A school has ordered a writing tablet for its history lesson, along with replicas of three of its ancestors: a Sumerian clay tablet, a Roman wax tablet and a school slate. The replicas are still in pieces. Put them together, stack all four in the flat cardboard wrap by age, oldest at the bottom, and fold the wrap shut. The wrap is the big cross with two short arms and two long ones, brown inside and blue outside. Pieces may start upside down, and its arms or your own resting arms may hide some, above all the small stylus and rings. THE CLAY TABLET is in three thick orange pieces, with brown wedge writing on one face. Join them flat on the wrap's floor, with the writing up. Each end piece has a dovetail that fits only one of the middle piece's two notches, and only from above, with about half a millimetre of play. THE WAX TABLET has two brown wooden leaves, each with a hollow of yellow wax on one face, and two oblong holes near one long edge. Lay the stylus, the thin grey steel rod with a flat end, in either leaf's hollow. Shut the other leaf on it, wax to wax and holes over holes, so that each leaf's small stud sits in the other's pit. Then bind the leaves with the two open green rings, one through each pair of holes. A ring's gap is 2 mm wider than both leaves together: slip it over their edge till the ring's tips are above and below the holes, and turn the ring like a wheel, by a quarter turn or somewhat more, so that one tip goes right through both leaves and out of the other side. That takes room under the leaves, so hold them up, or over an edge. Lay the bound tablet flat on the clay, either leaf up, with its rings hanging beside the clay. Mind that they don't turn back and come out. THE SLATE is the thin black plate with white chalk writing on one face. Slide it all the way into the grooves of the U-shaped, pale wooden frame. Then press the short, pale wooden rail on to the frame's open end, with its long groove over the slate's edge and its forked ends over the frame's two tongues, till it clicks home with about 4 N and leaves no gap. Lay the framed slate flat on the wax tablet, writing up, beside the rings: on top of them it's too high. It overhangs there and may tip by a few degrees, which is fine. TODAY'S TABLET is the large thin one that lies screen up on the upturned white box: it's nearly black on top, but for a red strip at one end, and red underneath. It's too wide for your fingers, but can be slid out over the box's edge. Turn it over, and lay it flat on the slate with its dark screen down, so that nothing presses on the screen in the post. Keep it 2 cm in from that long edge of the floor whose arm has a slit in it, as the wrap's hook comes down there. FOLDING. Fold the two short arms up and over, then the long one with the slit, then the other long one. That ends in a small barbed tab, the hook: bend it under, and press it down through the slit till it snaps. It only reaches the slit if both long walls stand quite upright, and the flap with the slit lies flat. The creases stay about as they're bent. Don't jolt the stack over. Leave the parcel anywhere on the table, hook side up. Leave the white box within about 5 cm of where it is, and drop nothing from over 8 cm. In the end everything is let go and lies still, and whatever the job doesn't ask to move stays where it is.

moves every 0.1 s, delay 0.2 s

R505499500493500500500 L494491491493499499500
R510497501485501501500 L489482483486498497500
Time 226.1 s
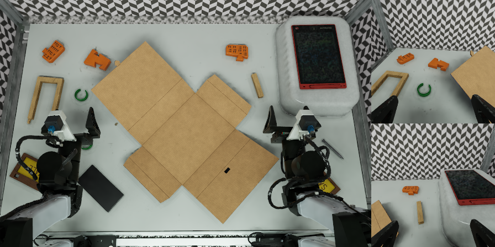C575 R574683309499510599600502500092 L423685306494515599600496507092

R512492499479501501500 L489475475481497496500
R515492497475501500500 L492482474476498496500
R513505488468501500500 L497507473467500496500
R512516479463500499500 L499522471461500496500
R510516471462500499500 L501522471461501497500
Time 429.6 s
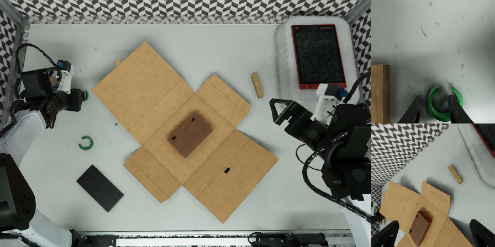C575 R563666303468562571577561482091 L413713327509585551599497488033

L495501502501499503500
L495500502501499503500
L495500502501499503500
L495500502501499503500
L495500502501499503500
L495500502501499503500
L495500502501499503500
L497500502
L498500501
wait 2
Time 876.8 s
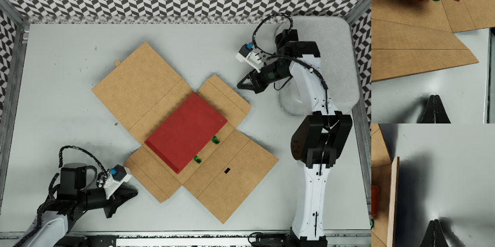C575 R542713335433574493552554566000 L468712249581557511545451425000

R485477486502496500500 L507485526505493503500
R490469485506493501500 L509478526506495504500
R490463483510489501500 L511470529509496504500
R488460482512487502500 L511469528509496504500
R485462480513485502500 L511471528509496505500
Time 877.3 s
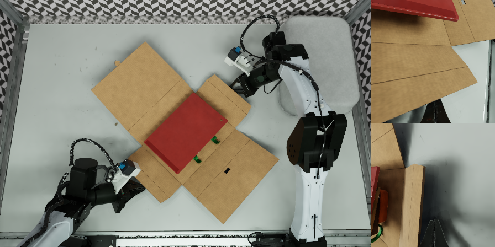C575 R536710330433574491549553569000 L473707253580558514547453425000

R483466476512484503500 L513473530509496505500
R482470474511484503500 L514475531509496505500
R482472472510483503500 L514476531509496504500
R481474472510483503500 L514478531509496504500
R481475471511483503500 L514479531509496504500
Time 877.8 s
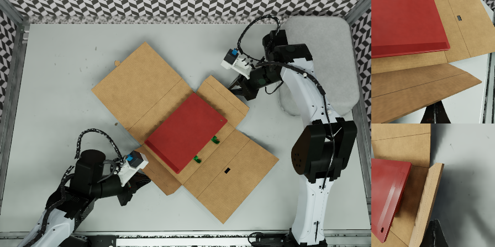C575 R533702325433574491536543583000 L478700259578561516548459423000

R481478469511484504500 L516481532510497504500
R480480469511484504500 L517483533511497504500
R484482478508488504500 L513485529510496502500
R488484486506492503500 L508486524510496501500
R492486490503495503500 L505485522509495500500
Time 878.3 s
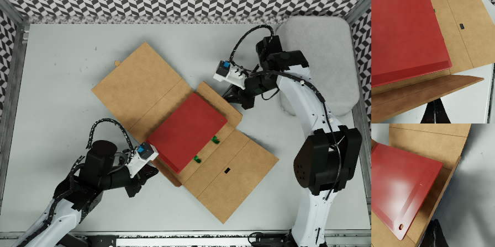C575 R528698317434574488521533592000 L483698264575565516549463421000

R493486490502496503500 L505485521509496499500
R498486494501497503500 L501485517509496499500
R502486498501497503500 L497485514509496499500
R505486501500498502500 L494485511509496499500
R503487500 L495486509509496499500
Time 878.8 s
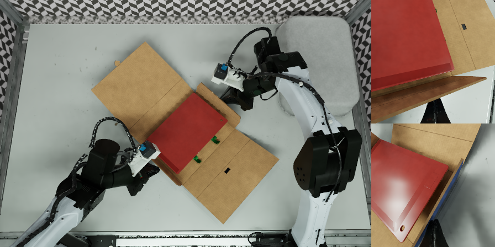C575 R528698317434574489518530594000 L483698264574565517550464421000

R502493496501493504500 L498488508511491503500
R501499491503488506500 L501491508513485506500
R499499490507483507500 L502490511516479508500
R498497490509481509500 L501487518518475508500
R497493491511480510500 L498486524519471507500
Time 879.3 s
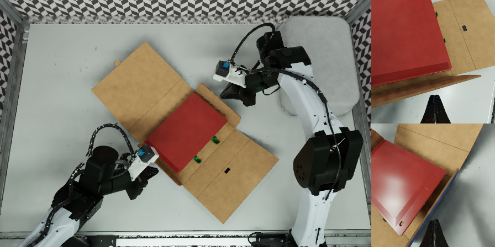C575 R528695319433573489508523597000 L483696262570566526555473421000

R497493491511479510500 L496485527519468507500
R497493490511479510500 L494485526516473504500
R497494489511479510500 L492483525513479500500
R497494488510479510500 L492483524510484498500
R498494488510479510500 L495483519509489497500
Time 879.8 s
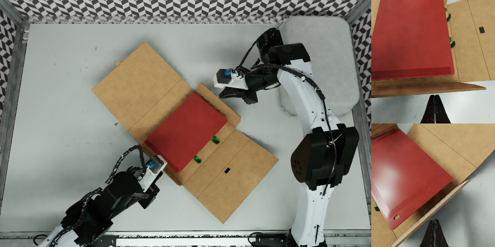C575 R527694319430570485483504598000 L484697263555569548572490431000

R498494489505485508500 L498483516508492496500
R499495488501491506500 L500483514508493496500
R500495488497496504500 L500483514507493496500
R499495489495498504500 L500483514507493496500
R499496489494499503500 L500483513507494496500
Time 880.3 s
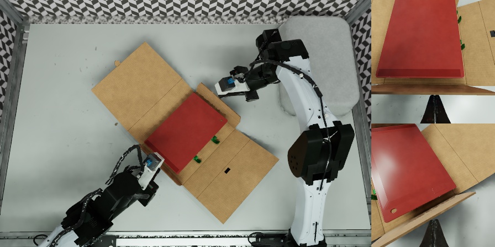C575 R527694319429568481466490593000 L483697265552569551575492434000

R499496489494500503500 L501483513508494496500
R499495489494500503500 L501483513508494496500
R499496489494500503500 L501483513508494496500
R499496489494500503500 L500483514507494496500
R499496489494500503500 L500483514507494496500
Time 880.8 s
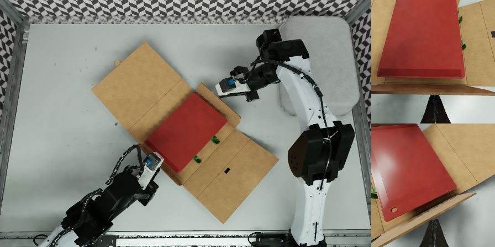C575 R527694319429568481465489593000 L483697265552569551575492435000

R499496489493500503500 L501484512507495496500
R499496489493500503500 L502484511507495496500
R498496490494500503500 L502484511507495496500
R498497490494500502500 L501485511506495496500
R498497491495500502500 L502485511506496496500
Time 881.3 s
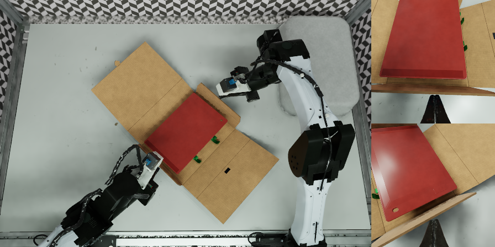C575 R527693319428567481465490593000 L482696265551568553576493436000

R498497491495500502500 L502485511506496496500
R498497491495500502500 L502485510506496496500
R498497491495500502500 L503485510506496496500
R498497491495500502500 L502485510506496496500
R498497491495500502500 L502485511506496496500
R499498493496500501500 L502485511506496496500
R500498495 L502485510506497496500
R500498497 L503485510506497496500
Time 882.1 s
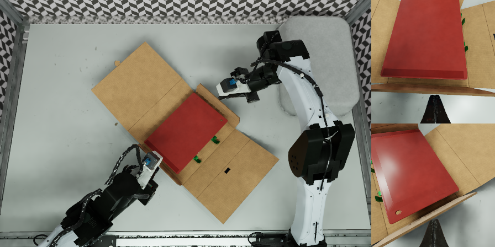C575 R527693317427565479466492594000 L482696265551568553577493436000

R500499497 L503485510506497496500
R500499497 L503485510506497496500
R500499497 L503485510506497496500
R500499497 L503485510506497496500
R501499498 L503485510506497496500
R501499498 L503486509506497496500
R501498498 L503488507505497497500
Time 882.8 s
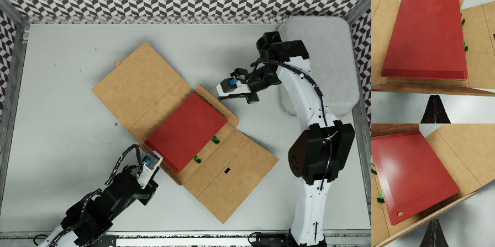C575 R526693317427565478466493594000 L482695266551567554577493436000

R501498498 L502492505503498498500
R501498498 L500496503
R501498498 L501497502
R501498498 L501497502
R500499499 L501497502
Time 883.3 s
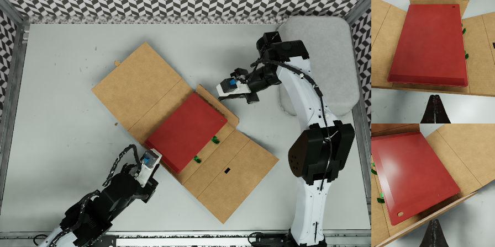C575 R527693317427564478466493594000 L483693268551564557578493438000

R500499499 L501497502
L501497502
L501497502
L501497501
hold
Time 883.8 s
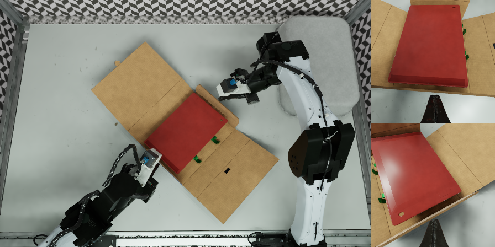C575 R527693316427564478466494594000 L483693268551564558579494438000

hold
R500498501
R501498501
R496498498 L502499503
R491498495 L503498506
R489497493501499500500 L503499506
R487494495 L502501503
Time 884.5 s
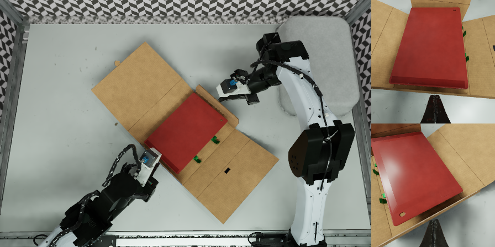C575 R527694315427564476466496594000 L483692269551563559579493439000

R486493495503498501500 L501503501
R484493493501498501500 L500503501
R483493493 L500503500
R483493492500498502500 L500503500
R483493492500497502500 L500503501
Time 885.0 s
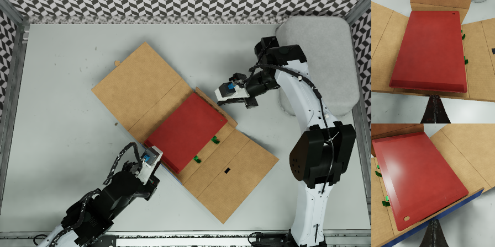C575 R526695313427564476466497594000 L484691269551563559579493439000

R483493492500497503500 L500503501
R484494492499498503500 L500503500
R485494492499498503500 L500503501
R485495492499498503500 L500503501
R485496492499498503500 L500503501
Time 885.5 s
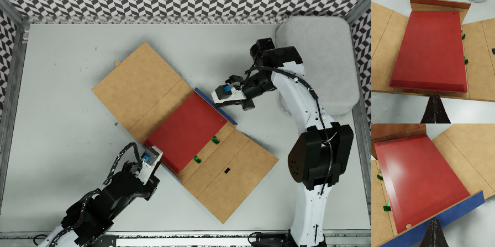C575 R523695311427564474464497593000 L484691269551563559579493439000

R485499492498498502500 L500503501
R485500492498498502500 L500504501
R485504492498498502500 L500504500
R485508492498498502500 L500503500
R485507492 L499503500
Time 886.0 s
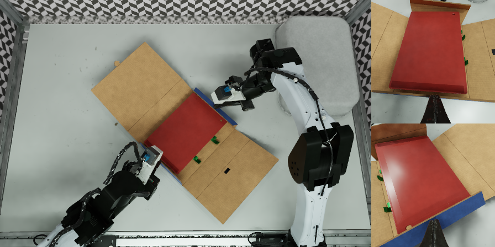C575 R523695311427563474464497593000 L484691270551563559579493439000

R487508494 L499504500
R488509495 L499503500
R490511497 L499503500
R493513499 L499504500
R494513501 L499503500
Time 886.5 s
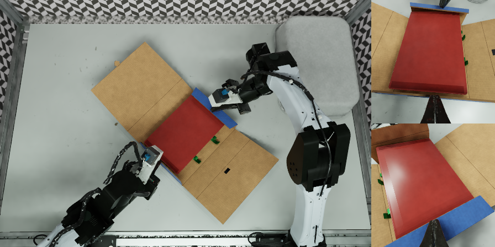C575 R520697308426561472463498593000 L484691270551563559579493439000

R495512501 L499504500
R495511501502499498500 L499504500
R495511501502499498500 L499504500
R496511502502499497500 L499504499
R496509502503499497500 L499503499
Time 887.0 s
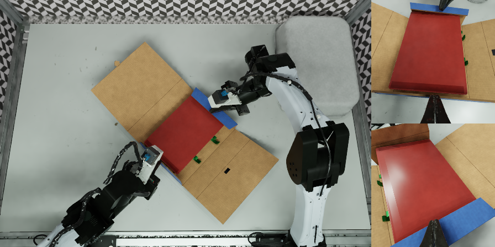C575 R520698308425559472464499593000 L484691270551562559579493439000

R497509503503499497500 L498503499
R497508503503499497500 L499503499
R497508503503499497500 L499504499
R497508503503499497500 L498504499
R498508503503499497500 L499503499
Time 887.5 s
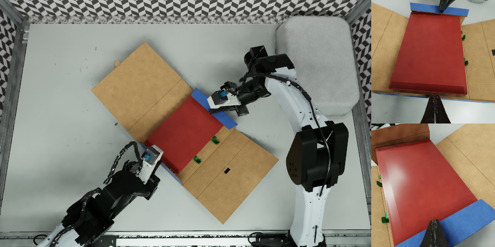C575 R520698308425559471464499593000 L484691270551562559579493439000

R497508503503499497500 L499503499
R498508503503499497500 L499503499
R498508503503499497500 L499503499
R498508503503499497500 L499503499
R498508503503499497500 L499503499
R498508503503499497500 L498503499
R498508503503499497500 L498503499
R498508503502499497500 L498503499
R500507503502499497500 L498503499
R502506503 L498503499
R503506503 L498503499
R504505504 L499503499
